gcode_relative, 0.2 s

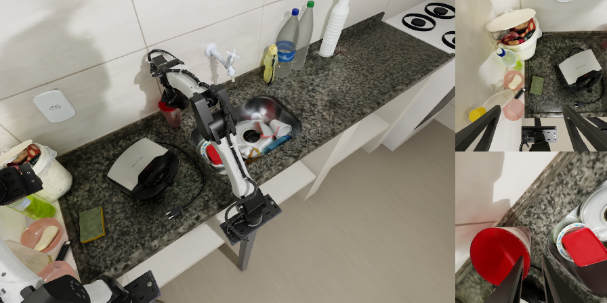R 506 -233 254, 30 -13 -94, -69 -71 -12, 28. L 275 272 450, 50 0 -86, 0 -100 0, 94. Camera -211 -8 967, 49 -30 -82, -55 -84 -1

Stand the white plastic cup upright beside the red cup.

T1 G91 G1 X-8.3 Y-12.3 Z8.1 A0.5 B-1.9 C-3.2 S28.3
